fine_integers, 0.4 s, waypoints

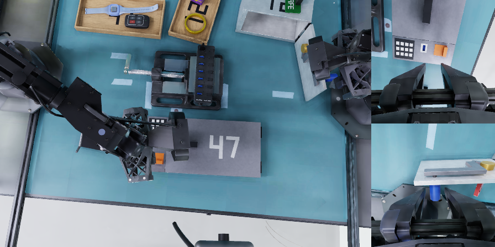R 34 -334 108, 1 0 -100, 98 17 0, 34. L -180 100 108, 2 -18 -98, -98 -18 2, 25. Camera -250 14 790, 20 1 -98, 8 -100 1
3418,-33365,10796,20155,24026,19,3368,-18016,9967,10758,23047,-19256,1991,2545

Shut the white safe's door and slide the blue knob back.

3420,-33356,10799,20148,24048,37,3372,-19782,8539,11062,21592,-20178,2537,2404
